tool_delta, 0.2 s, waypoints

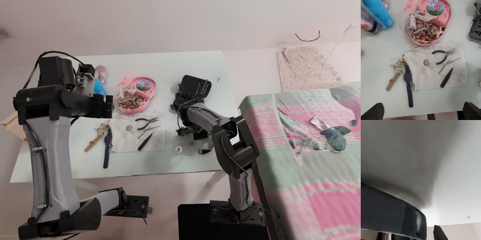R 129 796 345, 50 86 8, -2 -8 100, 26. L -267 514 317, 1 87 50, 100 2 -5, 92. Camera 827, 0 89 46, 100 0 0

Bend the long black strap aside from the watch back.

R500500500500500500501
